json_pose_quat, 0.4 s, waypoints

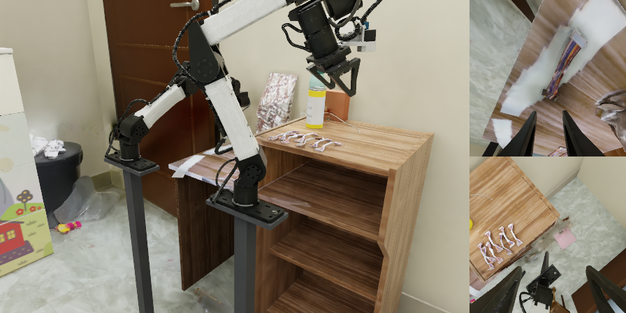R 135 -416 394, 37 -31 -88, -64 -77 0, 94. L 495 225 47, -3 0 -100, 57 -82 -2, 38. Camera -644 -741 523, 73 59 -35, 63 -77 0
{"right": {"position": [0.135, -0.416, 0.394], "rotation": [0.087, 0.910, -0.330, 0.234], "gripper": 0.094}, "left": {"position": [0.495, 0.225, 0.047], "rotation": [0.006, -0.955, -0.297, 0.016], "gripper": 0.038}}

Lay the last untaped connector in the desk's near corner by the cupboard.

{"left": {"position": [0.498, 0.224, 0.049], "rotation": [0.005, -0.956, -0.293, 0.008], "gripper": 0.036}}
